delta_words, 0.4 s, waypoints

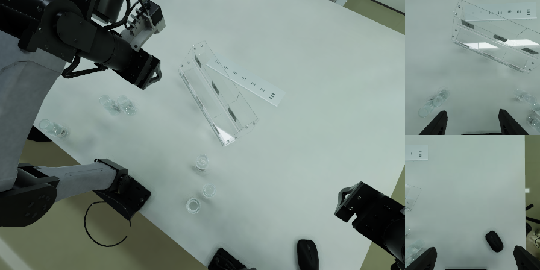R 302 394 -10, 25 90 37, 82 1 -58, 92. L -129 406 295, 27 90 34, 79 -1 -61, 63. Camera 698, 0 95 31, 100 0 0

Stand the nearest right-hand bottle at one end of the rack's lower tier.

L right 55 down 57 near 136 tipaway 4 cw 15 tipright 12 close 1
